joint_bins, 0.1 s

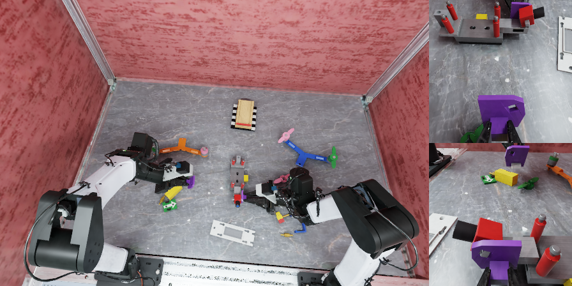R joints 22 113 28 48 -64 -35, 243 -47 36, -1 96 -27, 100 1 1, 15. L joints -2 93 49 -40 51 80, 268 164 80, 4 -77 -64, -100 -7 1, 15. Camera 25 54 827, 47 3 -88, 8 -100 1

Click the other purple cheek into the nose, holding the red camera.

128 128 128 128 128 128 0 125 130 120 148 134 116 0
